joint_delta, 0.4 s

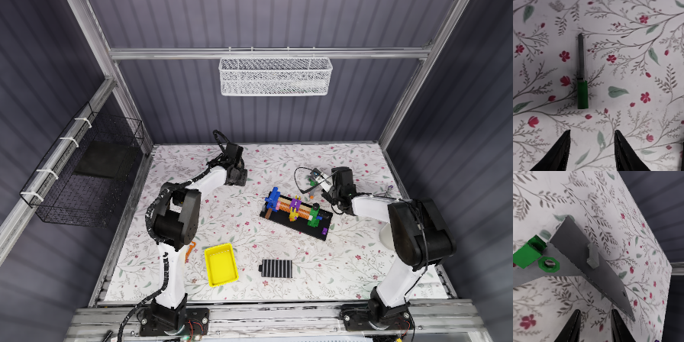R joints 11 101 51 9 14 -43, 451 -252 67, 75 -10 -65, 45 -64 62, 31. L joints -20 120 91 -27 -2 -7, 498 126 68, 52 -14 -84, -24 -97 1, 42. Camera -123 62 872, 63 -1 -78, -2 -100 0

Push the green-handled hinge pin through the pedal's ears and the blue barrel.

R474476495493445656501 L510553575448484481501
